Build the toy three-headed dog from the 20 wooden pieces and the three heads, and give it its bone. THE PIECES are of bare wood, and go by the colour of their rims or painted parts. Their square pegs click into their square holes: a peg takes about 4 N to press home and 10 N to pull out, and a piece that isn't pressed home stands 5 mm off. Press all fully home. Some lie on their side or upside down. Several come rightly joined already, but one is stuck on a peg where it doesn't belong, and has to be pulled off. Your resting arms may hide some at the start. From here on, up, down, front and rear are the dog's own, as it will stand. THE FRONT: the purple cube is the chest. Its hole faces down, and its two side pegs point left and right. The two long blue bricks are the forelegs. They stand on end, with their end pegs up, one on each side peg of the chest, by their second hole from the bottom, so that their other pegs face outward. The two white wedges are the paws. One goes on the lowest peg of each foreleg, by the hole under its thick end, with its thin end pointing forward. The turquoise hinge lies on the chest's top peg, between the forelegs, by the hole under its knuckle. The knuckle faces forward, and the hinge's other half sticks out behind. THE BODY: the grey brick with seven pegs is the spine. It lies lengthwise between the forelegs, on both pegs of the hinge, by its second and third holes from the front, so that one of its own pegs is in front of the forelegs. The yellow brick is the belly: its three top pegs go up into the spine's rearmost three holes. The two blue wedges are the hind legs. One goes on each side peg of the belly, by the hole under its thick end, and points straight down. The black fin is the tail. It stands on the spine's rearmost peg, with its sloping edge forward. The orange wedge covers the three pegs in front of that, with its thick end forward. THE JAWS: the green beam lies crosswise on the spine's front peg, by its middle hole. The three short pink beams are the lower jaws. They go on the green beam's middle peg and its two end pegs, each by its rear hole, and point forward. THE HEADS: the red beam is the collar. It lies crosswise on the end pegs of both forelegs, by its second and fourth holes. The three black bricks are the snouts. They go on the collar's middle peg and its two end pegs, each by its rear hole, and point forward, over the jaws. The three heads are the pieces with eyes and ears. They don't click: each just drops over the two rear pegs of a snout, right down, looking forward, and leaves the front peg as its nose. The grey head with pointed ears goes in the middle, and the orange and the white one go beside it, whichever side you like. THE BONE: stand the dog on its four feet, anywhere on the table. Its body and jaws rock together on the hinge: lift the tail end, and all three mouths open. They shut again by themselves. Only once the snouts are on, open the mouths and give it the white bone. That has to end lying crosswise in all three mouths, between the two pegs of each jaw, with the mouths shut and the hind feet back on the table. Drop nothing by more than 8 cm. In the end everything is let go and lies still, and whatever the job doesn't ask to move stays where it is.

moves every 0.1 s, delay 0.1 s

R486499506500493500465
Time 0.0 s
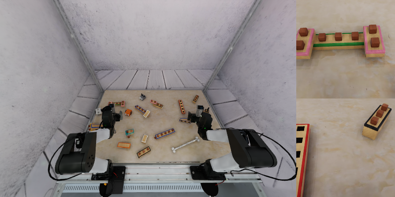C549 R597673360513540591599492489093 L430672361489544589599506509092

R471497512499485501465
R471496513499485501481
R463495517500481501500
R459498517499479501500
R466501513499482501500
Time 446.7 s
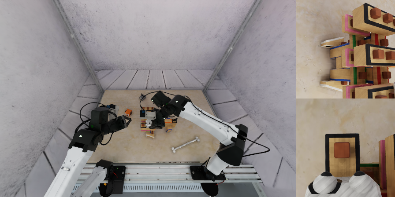C549 R502640318452588500499499600058 L469633319551562559578437499052

R502510500
R502511500
R502510500499500497490
R502510499499500497490
R502510500499500497490
R502510500499500497490
R502510500499500497490
R502510500499500497490
R502510500499500497490
R502510500499500497490
R502510500499500497490
R502510500499500497490
R502510499499500497490
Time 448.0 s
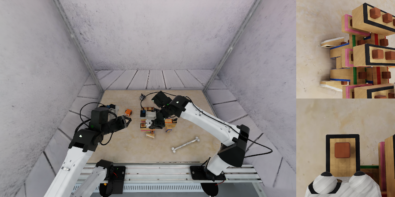C549 R502640317450586501499499600058 L469633319551562559578437499052

R501501498499500496490
R501492497498500496490
R501492497498500496490
R501491498
R502493498
R502494498
R501495499
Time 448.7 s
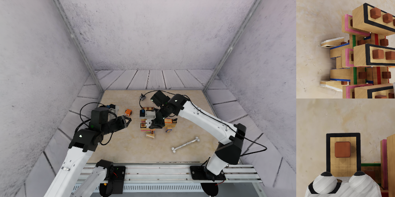C549 R502640317453588498500502600058 L469633319551562559578437499052

R501497499
R501497499
R501497499
R501495499
R500495499
R500495499
R500495499
R500495499
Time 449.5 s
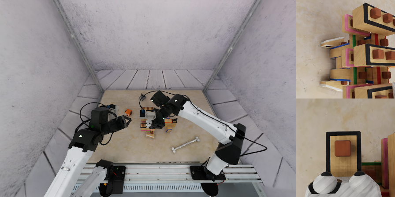C549 R503640317453588498500502600058 L469633319552562559578437499052

R500495499
R500495499
R500495499
R500495499
R501495499
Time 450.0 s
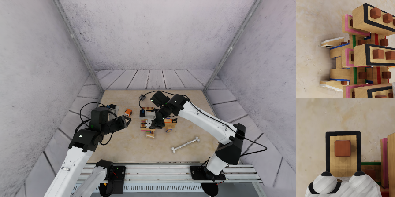C549 R503640317454589499500501600058 L469633319552562559578437499052

R501496499
R501497499
R501497499
R500498500
hold
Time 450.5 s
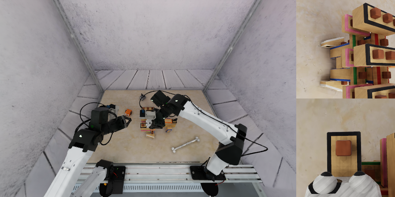C549 R503639317453588499500501600058 L469633319552562559578437499052

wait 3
R500501499
R499500499
R499501499
hold
hold
R499502499
R500502499
R500502499
R500502499
R500503500
R500503500
R500503500
R500502500
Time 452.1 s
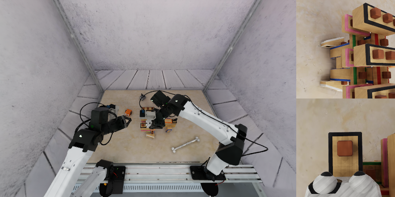C549 R503639317453588499500501600058 L469633319552562559578437499052

R499501501
R499502500
R500503500
R500505500
R500508500
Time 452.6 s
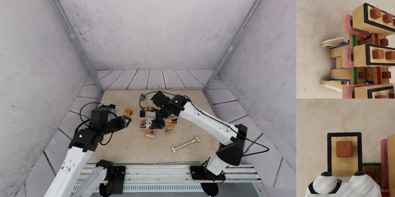C549 R503640317452588500500500600058 L469633319552562559578437499052

R500510500500499499490
R500510500
R500510500
R500508500
R500507500
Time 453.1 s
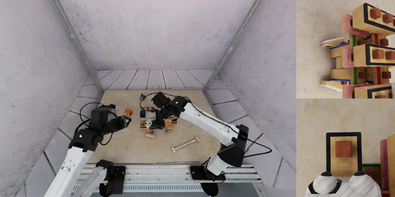C549 R502641317452588501500499600058 L469633319552562559578437499052

R500507499
R500507499
R500506500
R500505499
R500505500
R501504500
R501503499
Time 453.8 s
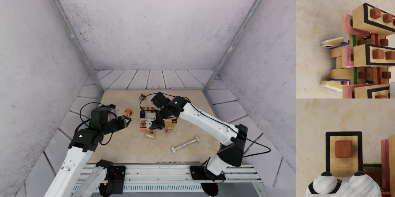C549 R502642317452588500499499600058 L469633319552562559578437499052

hold
hold
hold
R501501499499500500527 L500500500500500500532
R501501499500500500527 L500500500500500500532
R501501499500500500524 L500500500500500500516
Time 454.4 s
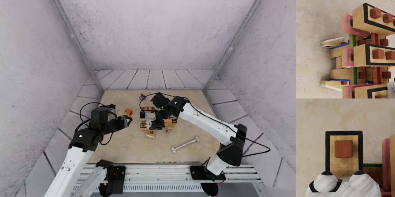C549 R502642317453588500499500600071 L469633319552562559578437499075

R500499500
R499497501
R499497501
R503490502 L496510510500502504500
R507483503 L492521520500503508500
R511477503500501501500 L489529529500505512500
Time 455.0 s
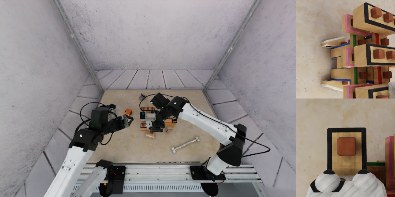C549 R503643317454589499499501600083 L468635320551564558579438498083

R509479503 L491523524502505510500
R515481502500503501500 L491520525504506510500
R521481500500505501500 L490519527506507511500
R526476498501506502500 L488524533506508513500
R522476498502505502500 L490519526505506511500
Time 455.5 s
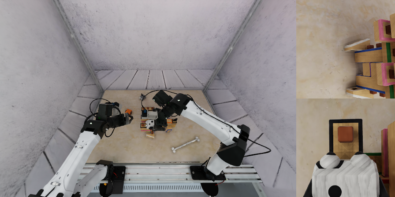C549 R507638317454589499500501600083 L465647329546572552586449495083

R529486496502508502500 L489519526505506512500
R536499495502511501500 L487519529506506513500
R545506496502515501500 L485526535505506515500
R532499502504513503500 L487518528505504512500
R529496505506514504500 L487515529506505512500
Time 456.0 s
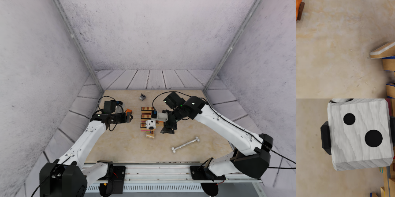C549 R520637313455589503509501600083 L462658338540579547591461488083

R530500506507515504500 L486514532507506513500
R540506504506517502500 L484521538506506515500
R531500505506514502500 L487514531506504512500
R530498506507514503500 L486512532507505513500
R532502506506515503500 L485512536507505513500
